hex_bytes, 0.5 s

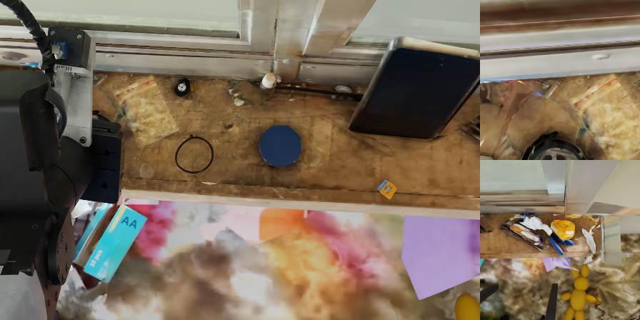R 382 407 8, 3 88 46, 100 1 -7, 93. L -138 690 113, 8 86 51, 99 -1 -14, 5. Camera 726, 1 99 11, 100 -1 0

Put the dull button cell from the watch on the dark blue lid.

800800800800800800000845B627947A484B87AFFF
